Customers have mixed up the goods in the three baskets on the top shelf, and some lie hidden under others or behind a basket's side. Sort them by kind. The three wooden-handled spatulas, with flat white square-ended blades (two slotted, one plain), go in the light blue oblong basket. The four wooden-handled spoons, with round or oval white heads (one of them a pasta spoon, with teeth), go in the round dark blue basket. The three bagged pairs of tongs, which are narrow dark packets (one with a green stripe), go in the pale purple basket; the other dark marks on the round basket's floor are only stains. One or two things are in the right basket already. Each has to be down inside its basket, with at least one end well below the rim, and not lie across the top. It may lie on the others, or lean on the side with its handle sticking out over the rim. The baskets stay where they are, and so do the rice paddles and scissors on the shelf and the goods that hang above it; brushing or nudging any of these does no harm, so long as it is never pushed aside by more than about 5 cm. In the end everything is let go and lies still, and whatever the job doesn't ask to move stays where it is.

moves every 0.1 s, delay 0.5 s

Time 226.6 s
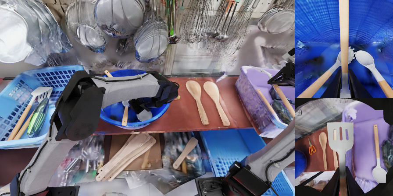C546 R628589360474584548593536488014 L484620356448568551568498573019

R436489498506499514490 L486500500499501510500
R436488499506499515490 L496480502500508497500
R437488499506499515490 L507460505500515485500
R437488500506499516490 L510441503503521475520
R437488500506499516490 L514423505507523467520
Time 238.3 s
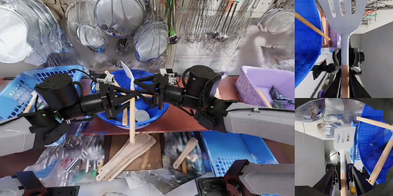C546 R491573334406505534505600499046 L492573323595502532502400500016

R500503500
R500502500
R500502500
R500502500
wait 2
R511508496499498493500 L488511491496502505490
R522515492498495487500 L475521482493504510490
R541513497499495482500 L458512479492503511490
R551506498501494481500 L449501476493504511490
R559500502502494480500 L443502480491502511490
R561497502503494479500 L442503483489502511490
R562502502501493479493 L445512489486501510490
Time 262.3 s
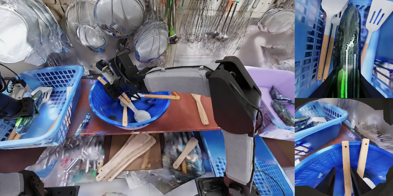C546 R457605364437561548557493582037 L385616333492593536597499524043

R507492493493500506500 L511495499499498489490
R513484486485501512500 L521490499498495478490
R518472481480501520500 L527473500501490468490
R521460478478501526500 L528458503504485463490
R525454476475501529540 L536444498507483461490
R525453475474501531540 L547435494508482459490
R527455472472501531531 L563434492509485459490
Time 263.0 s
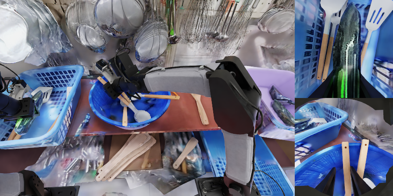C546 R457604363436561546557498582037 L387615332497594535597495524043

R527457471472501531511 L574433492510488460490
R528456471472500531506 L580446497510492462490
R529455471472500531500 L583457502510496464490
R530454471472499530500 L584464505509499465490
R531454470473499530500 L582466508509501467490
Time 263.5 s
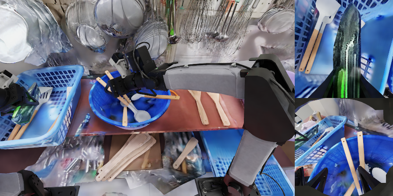C546 R467594355422553532556539573082 L397597333524586545582457538043

R533455469473498530500 L579463514512500469490
R535458469473498529500 L576462518515499471490
R536463469474498528500 L578461517517500470490
R537468469474498528500 L577458518518501469490
R536476471476498525500 L575461518517501469490
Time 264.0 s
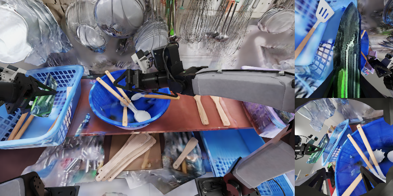C546 R478583346410537522543574551087 L425583329548569554562430536043

R534482474479498523500 L572462518517500468490
R528489480485499517500 L567463514517499468490
R522496484490500513500 L564463510516499468490
R514495488496499508500 L557463506514498469490
R509494491499499506500 L552462502514498470490
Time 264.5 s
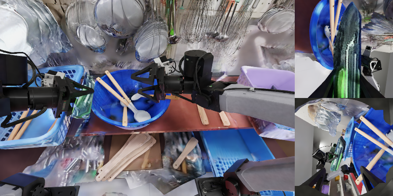C546 R492574337403514518517597518087 L459578326572546552540411523043

R505494495501499503500 L541469500511499476490
R504498498502500502500 L532477498508499482490
R504499497 L517476501507498486490
R504499497 L508475503506498489490
R504499497 L502474506506498491490
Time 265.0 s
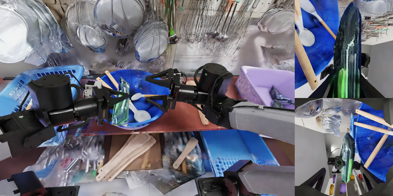C546 R499574332402502518502600497087 L489580323586520547515402515043

R504499497 L502476505506498492490
R504499497 L502477505506499493490
R504500497 L502477505506499493490
R503499498 L502477505506499493490
R502497498 L503477504506499493490
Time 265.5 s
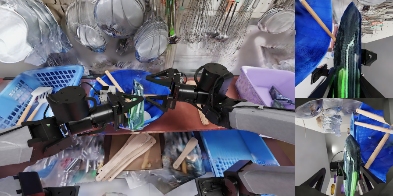C546 R499574332402502518501600496087 L497580321588512547507401513043

R501496498 L503477504506499493490
R501497498 L502477504506499493490
R501498498 L502477505506499493490
R501498498 L502477505506499493490
R501499499 L502477504506499493490
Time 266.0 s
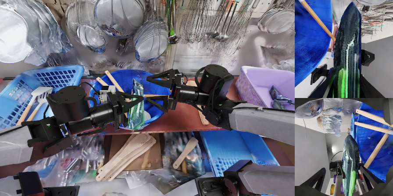C546 R500574332402501518501600497087 L497580321588512547507401512043

L503477504506499493490
L502477504506499493490
L502477505506499493490
L502477505506499493490
R500500500 L500500500500500500490
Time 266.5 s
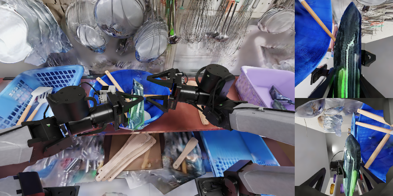C546 R500574332402500518500600498087 L497579321588512547507401512043

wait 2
L500496501
L500494501
L500493501502500498490
L500493501502500498490
L500493501502500498490
L501493501502500498490
L501492501502500497490
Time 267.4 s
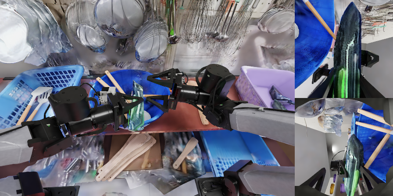C546 R500574332402500518500600498087 L496581321587515547509401514043

L501492500502500497490
L501493501502500498490
L501493501502500498490
L500493501502500498490
L501492501502500497490
L501493501502500497490
L501492501502500498490
L501492501502500498490
L501492501502500497490
L501493501502500498490
L501493501502500498490
L501492501502500497490
L501492501502500497490
L501492501502500497490
L501493501502500498490
L501492501502500497490
L501492501502500497490
L501493501502500498490
L501493501502500498490
L501493501502500498490
L501493501502500498490
L501492501502500498490
L501493501502500498490
L501493501502500498490
L501493501502500498490
L501493501502500498490
L500483500
L499473499501500499490
L499466499
L499464499501500498490
R485499505502503501500 L499475499501500499490
R470497510504505503500 L499488499
R460499511504505503500 L501499501
R459500513503504502500 L502503502
R472497511502504502500 L502502502
R482495509503504502500 L502502501
R490496507502504502460 L502502501
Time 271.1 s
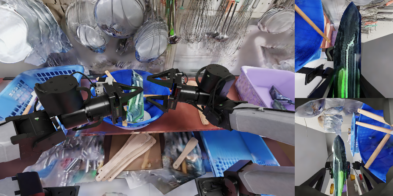C546 R499574332402500518500600499087 L496570321588509547505401511043

R493498506502503502460 L502502502
R494499506501502501460 L501502502
R495506505499502499460 L502498502
R495507505499502499460 L502498501
R495507505499502499460 L502498501
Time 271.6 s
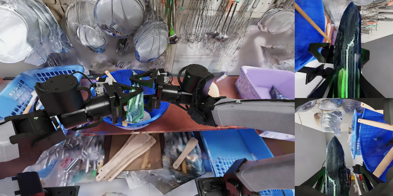C546 R487575333402500517500600499078 L496570321588510547505401511043

R495507505499502499460 L502498501
R495507505 L502498501500500500532
R495507505 L502498502500500500532
R496506505 L502498502500500500528
R498499502 L502498502
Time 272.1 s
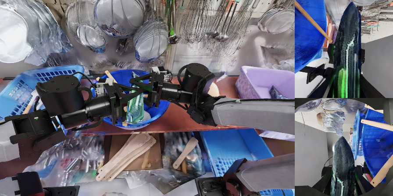C546 R487573333402497518498600502047 L496571321587512547507401512043

R499494500 L502498502
R499494500 L502498502
R499494499 L502498501
R511502493501497495490 L493505496499502507500
R523511487500495489490 L484513492498505514500
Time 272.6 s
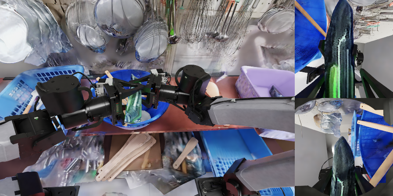C546 R486576334402500519500600499047 L496571321587512547507401512074

R535510489501495484490 L468516491497505521500
R543505492503496482490 L456517492497505527500
R547506495503496480490 L447518490496505531500
R548508495503496479490 L442522486494506534500
R550511494502496479490 L438523481493505534500
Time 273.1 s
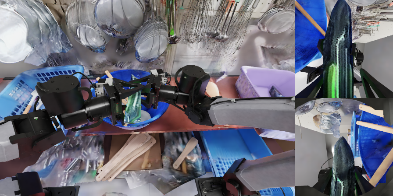C546 R486577334402502519502600498047 L495572320587513547508401512074

R551512491501495479490 L436522477492505533500
R553516491499494479490 L443522479491504529500
R554518492498494479490 L452521482490504524500
R558518491497494478490 L466518485491504518500
R561519490497494477490 L475512488492502512500
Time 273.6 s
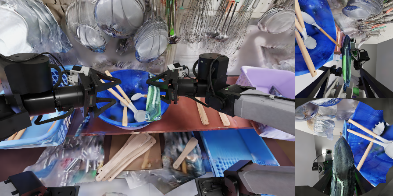C546 R503577338406522524523597502047 L476569323580533551533406509074

R569517489497494476490 L488511489492503507500
R575515489498494475490 L495510489493504504500
R578514489497494475490 L500508489494504502500
R577513488496493477490 L500505490495502501500
R574511486495492479490 L500505491495502501500
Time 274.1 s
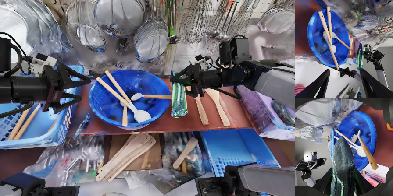C546 R526579345417547530550587504047 L454568323564552556557419510074

R573509486495492481490 L500506492495501501500
R571508486494492482490 L500506492495502501500
R570508487494493484490 L500506492495501501500
R569509487494493485490 L500506492495501501500
R569509487493493486490 L500506492495501501500
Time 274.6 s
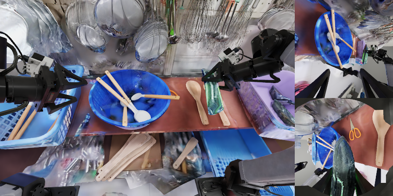C546 R560582352438570535576565505047 L452569323562556555561421511074

R568510487493493487490 L499506493495501501500
R568511488493493487490 L499506493494501501500
R567516488492492488490 L500505493495501501500
R566519489492492488490 L500504494496501501500
R570525496493491486490 L500504494496501501500
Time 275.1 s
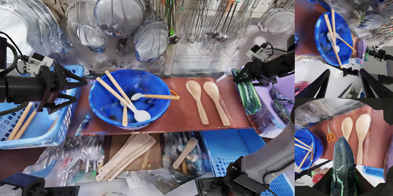C546 R594585355460585535591540506047 L452569323562556555561421511074

R573530501495491484490 L500504495496501501500
R563549501494491487490 L500504495496501500500
R553566500493491489490 L500504495496501500500
R534578498493492493490 L500503495496501500500
R520585498494493496490 L500504495496501500500
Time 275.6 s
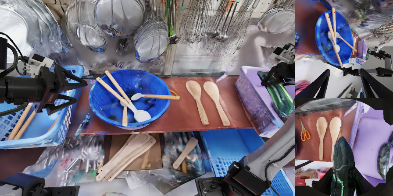C546 R628589358481593532598517509047 L452569322562557555561422512074

R506578496495495499490 L500503495496502500500
R501568496497496501490 L500503495496502500500
R497552495498497502490 L501503495496502500500
R494542494498498503490 L501503494496502500500
R491532492497498504490 L501503495496502500500
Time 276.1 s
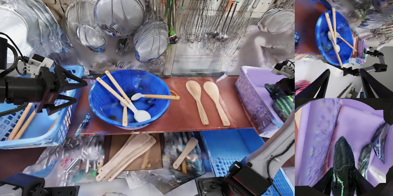C546 R649610359494597524599502517047 L452569322562557554561422512074

R489527490496499505490 L501503495496502500500
R490514492498500505490 L501503495496502500500
R491504495500501506490 L501503495496501500500
R491502495500501506518 L501503495496502500500
R490503494500501506518 L501503495497501500500
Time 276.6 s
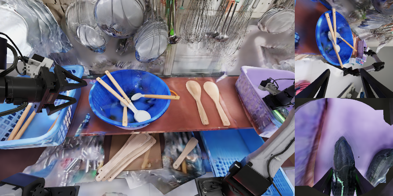C546 R651632359495598521598500520047 L452569322562557554561422512074

R490503494500500506516 L501503496497501500500
R490503494499500506500 L501503496497501500500
R488503493499500507500 L501503496497501500500
R488503493499500507500 L501503496497501500500
R488503493499500507500 L501503497497501500500
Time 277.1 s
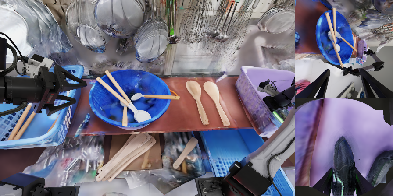C546 R651634359497598521598499520055 L452569322562557554561422512074

R488503493499500507500 L501503497497501500500
R489503494499500506500 L501503497
R491503496500500505500 L501502497
R492503496500500505500 L501502498
R492503496499500504500 L501502498
R492503495499500504500 L501502498
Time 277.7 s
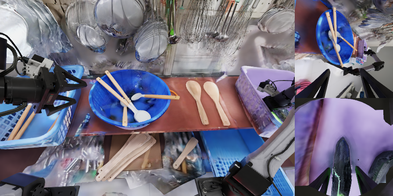C546 R651634359497598522598499520063 L452570321562558554562422513074

R493503495499500504500 L501502498
R493503495499500504500 L501502498
R492503495499500504500 L501502498
R493503495499500504500 L501502498
R492503495499500504500 L501501498
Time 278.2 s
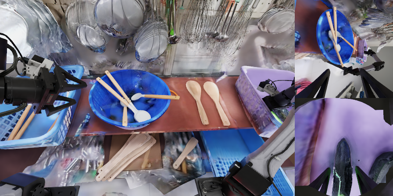C546 R651634360496597523598499520063 L451570321562558553562422513074

R492503495499500504500
R493503495499500504500
R493503495499500504500
R493503495499500504500
R493503495499500504500
R489485490500504506500
R487466485500508508500
R488444480503512506500
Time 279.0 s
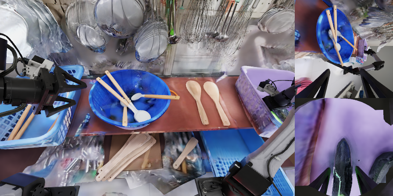C546 R651634360496597523598499520063 L452570320562558552562422513074

R493423478506515501500
R492415473508517497500
R488420467508517497500
R479439469505515498500
R473458474502512498500
R475474482501508498500
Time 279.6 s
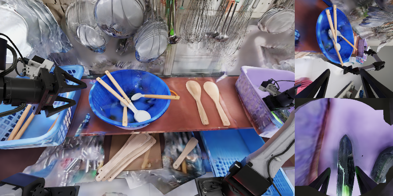C546 R649628357492597524599505515063 L452570320562558552562422513074

R480481486500506497500
R487487491499504497500
R492492494499503498500
R497495498499502498500
R499496500500501498500
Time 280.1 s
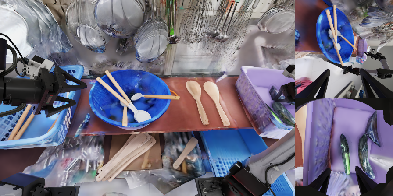C546 R646601348505594535600496498063 L452570320562558552562422513074

R499495500
R499496499
R499496499
R499496499
R499496499
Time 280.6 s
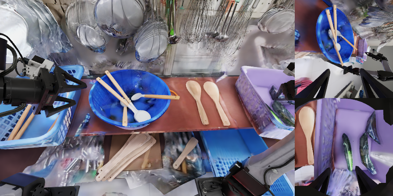C546 R642598347506593536600495495063 L452570320562558552562422513074

R499496499
R499496499
R499496499
R499496499
R499496499
R500498499
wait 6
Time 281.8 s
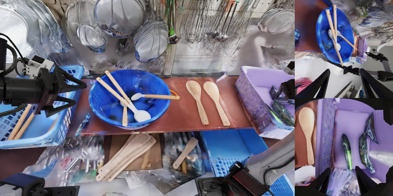C546 R642597347508593536600493495063 L452570320562558552562422513074

hold
hold
hold
hold
hold
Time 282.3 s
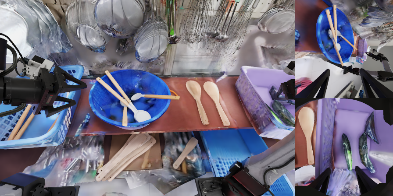C546 R642597347508593536600493495063 L452570320562558552562422513074

hold
hold
hold
hold
hold
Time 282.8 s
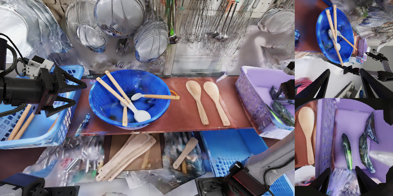C546 R642597347508593536600493495063 L452570320562558552562422513074

done
